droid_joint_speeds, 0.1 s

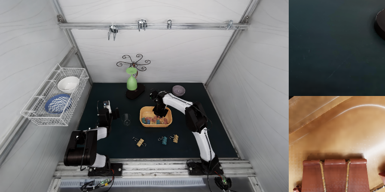R joints 35 131 108 -68 0 68, 357 -51 41, -2 -1 -100, -53 -85 1, 17. L joints 1 83 23 35 -2 -5, 382 319 102, 91 5 -42, 8 -99 7, 88. Camera -133 78 880, 64 -1 -77, -1 -100 1

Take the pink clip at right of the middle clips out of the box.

[0.20, -0.33, -0.42, 0.38, 0.81, 0.20, 1.00, 0.00, 0.00, 0.00, 0.00, 0.00, 0.00, 0.00]
